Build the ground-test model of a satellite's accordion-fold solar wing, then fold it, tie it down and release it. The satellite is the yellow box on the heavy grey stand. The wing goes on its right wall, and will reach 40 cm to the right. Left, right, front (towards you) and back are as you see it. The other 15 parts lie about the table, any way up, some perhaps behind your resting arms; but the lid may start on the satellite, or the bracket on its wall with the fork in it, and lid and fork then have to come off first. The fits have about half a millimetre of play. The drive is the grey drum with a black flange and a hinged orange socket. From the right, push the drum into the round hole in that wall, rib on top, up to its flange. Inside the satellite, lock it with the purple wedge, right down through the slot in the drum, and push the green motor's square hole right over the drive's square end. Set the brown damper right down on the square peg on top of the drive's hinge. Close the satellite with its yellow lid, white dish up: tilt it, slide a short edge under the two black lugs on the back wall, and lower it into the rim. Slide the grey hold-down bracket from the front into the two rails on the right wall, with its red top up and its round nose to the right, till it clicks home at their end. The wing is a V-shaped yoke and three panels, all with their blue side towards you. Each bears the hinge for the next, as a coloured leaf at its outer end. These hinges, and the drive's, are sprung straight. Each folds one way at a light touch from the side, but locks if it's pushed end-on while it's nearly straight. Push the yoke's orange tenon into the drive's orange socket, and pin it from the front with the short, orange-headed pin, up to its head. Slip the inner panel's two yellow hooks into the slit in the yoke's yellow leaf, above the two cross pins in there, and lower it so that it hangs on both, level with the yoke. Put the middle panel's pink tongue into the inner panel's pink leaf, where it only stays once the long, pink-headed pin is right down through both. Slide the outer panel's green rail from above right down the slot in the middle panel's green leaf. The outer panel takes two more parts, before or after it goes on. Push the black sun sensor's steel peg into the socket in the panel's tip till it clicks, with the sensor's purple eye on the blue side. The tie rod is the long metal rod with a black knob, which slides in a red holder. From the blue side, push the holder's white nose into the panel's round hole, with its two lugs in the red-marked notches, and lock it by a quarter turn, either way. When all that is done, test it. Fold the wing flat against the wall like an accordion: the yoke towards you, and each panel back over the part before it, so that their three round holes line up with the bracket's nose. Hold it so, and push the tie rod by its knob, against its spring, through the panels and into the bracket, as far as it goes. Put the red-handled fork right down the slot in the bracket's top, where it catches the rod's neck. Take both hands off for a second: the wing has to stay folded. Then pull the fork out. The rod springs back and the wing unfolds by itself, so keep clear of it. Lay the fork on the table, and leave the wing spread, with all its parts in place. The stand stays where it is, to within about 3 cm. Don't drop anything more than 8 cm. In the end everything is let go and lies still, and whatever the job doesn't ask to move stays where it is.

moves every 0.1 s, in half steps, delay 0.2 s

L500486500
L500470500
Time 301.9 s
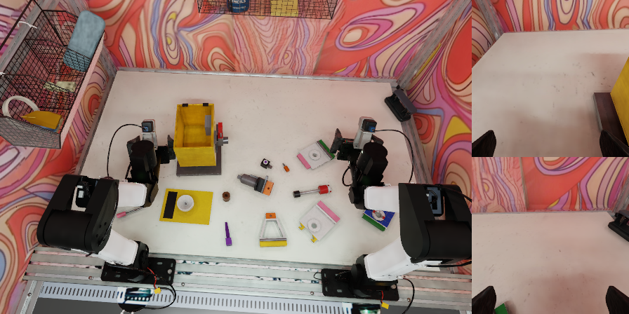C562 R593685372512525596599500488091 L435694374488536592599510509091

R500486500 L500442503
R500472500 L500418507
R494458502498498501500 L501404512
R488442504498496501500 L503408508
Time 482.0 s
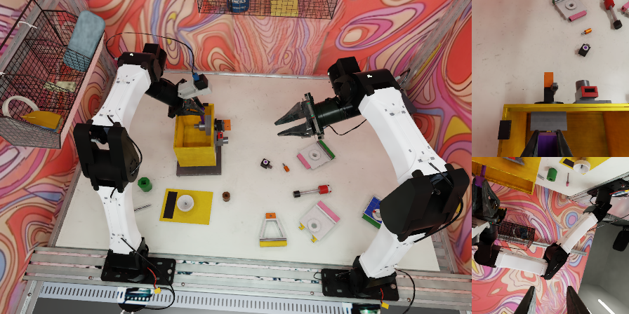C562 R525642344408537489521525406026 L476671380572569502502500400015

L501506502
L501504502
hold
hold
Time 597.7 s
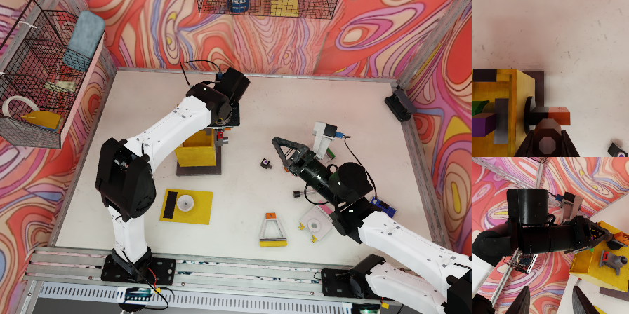C562 R524645340428490569523590538036 L491677379499586551600499502023

L497504500
L497504500
L497504500
L497504500
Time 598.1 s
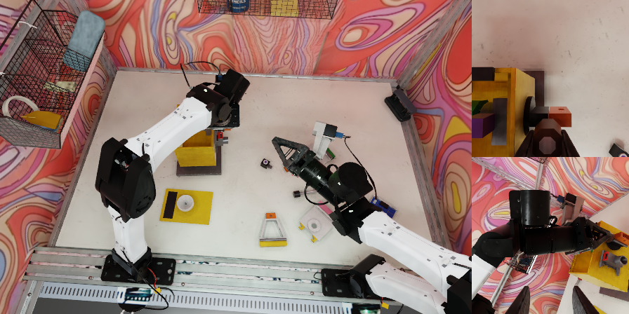C562 R524645340428490569523590538036 L491678379499586551600500502023

L497504500
L496504498
L497502500
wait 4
L498508497496502501490
L498518494
L498524491494504502490
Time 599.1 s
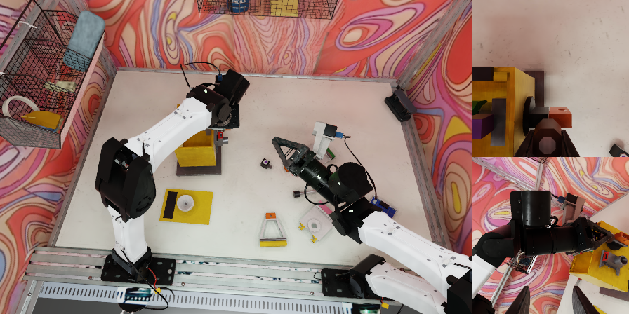C562 R524645340428490569523590538036 L491679379499586551600499502023

L497528490492504503490
L497522490492502503490
L496520491492502503490
L496520491492502503490
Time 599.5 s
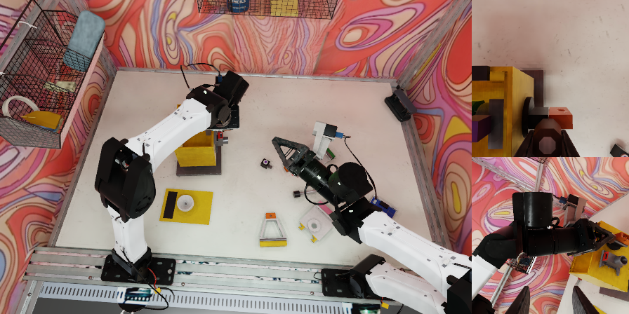C562 R524645340428490569523590538036 L491680379500586551600499502023

L496520491492502503490
L497520490492502503490
L499510496497502502490
L501498502503500500490
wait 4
L500500500500500500514
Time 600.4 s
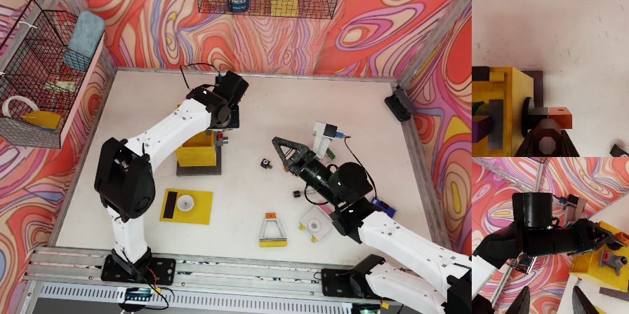C562 R524645340428490569523590538036 L491680379500586551600499501023

L500500500500500500510
L500500500500500500509
hold
hold
hold
